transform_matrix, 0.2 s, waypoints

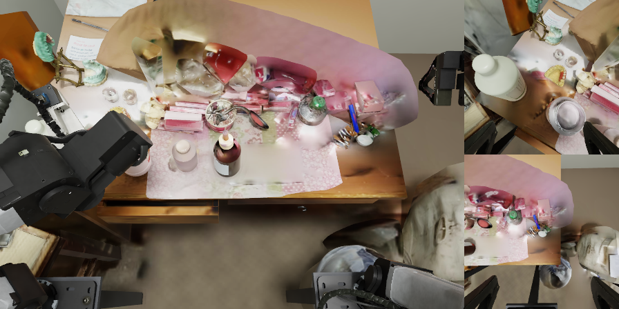R 270 -360 324, 48 -2 -87, -2 -100 1, 93. L 247 203 184, 65 31 -70, 45 -89 3, 90. Camera 1 -25 720, 38 -3 -92, -2 -100 3
right matrix: 0.874 -0.019 0.485 0.270 -0.010 -1.000 -0.021 -0.360 0.485 0.014 -0.874 0.324; gripper: 0.093
left matrix: 0.610 0.454 0.650 0.247 0.336 -0.891 0.307 0.203 0.718 0.031 -0.695 0.184; gripper: 0.090

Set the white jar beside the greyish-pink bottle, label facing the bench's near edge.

left matrix: 0.733 0.479 0.483 0.237 0.400 -0.878 0.264 0.155 0.551 -0.001 -0.835 0.172; gripper: 0.091
